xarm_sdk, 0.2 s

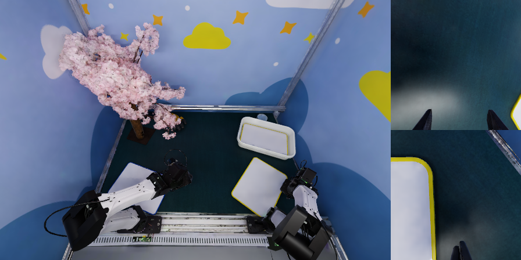R 155 -457 38, 26 -32 -91, -65 -75 7, 0. L 203 91 72, 44 -43 -79, 18 -82 54, 56. Camera -126 55 888, 63 -1 -78, 0 -100 1
right.set_servo_cartesian([155.3, -456.8, 38.2, 175.3, -23.7, -39.2])
right.set_gripper_position(0)
left.set_servo_cartesian([202.9, 90.9, 72.5, 145.6, -16.5, 23.1])
left.set_gripper_position(491)

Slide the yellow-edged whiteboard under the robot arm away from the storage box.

right.set_servo_cartesian([157.0, -450.0, 16.6, 176.6, -22.7, -36.5])
left.set_servo_cartesian([202.9, 91.1, 72.3, 145.6, -16.4, 23.1])
left.set_gripper_position(499)
